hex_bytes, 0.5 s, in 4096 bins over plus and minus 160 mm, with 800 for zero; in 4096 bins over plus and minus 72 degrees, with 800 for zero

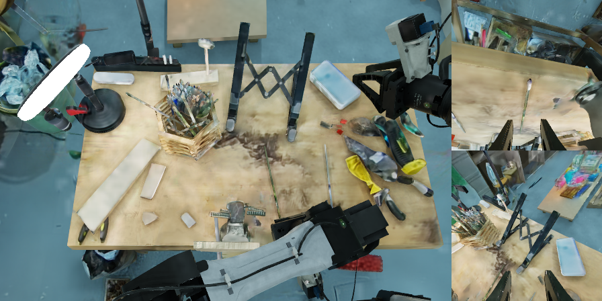R 243 561 361, -60 50 62, 78 19 60, 36. L 126 764 133, -14 94 31, -96 -5 -26, 30. Camera 816, 0 93 37, 100 0 0

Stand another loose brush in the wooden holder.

8008008008008008009BC8017E97FA7F78007FCAC0
